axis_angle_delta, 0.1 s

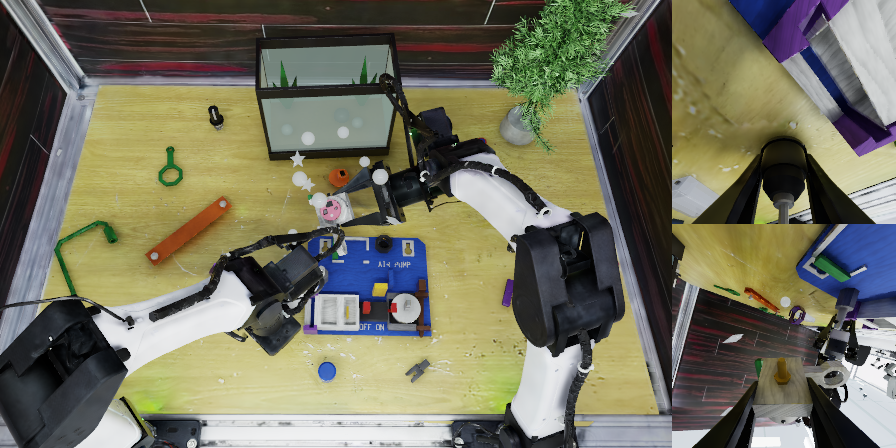R 358 -28 148, -16 91 -38, -90 -29 -32, 48. L 180 99 22, -1 1 -100, -70 -72 0, 41. Camera 4 -5 857, 42 -1 -91, 0 -100 1

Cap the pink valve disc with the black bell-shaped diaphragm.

right rotation: 0.32 -0.95 0.01 0.1; gripper: 3.6
left position: 1.1 -1.0 4.8; rotation: -0.77 -0.64 -0.05 7.2; gripper: 3.4
